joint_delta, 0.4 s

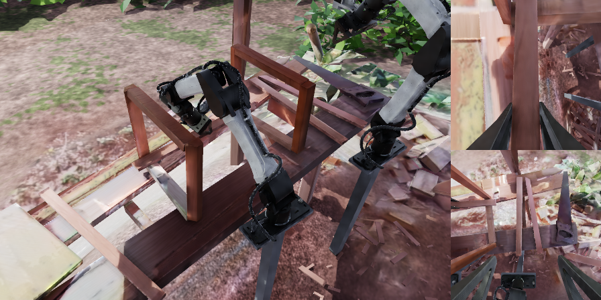R joints -12 77 97 -84 -6 -12, 273 -273 312, 46 1 -89, 2 -100 0, 94. L joints 4 137 102 -54 33 88, 458 173 2, 5 -55 -83, -100 -10 0, 39. Camera -363 667 814, 59 -42 -69, -58 -82 0

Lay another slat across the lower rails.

L500500502500503500521
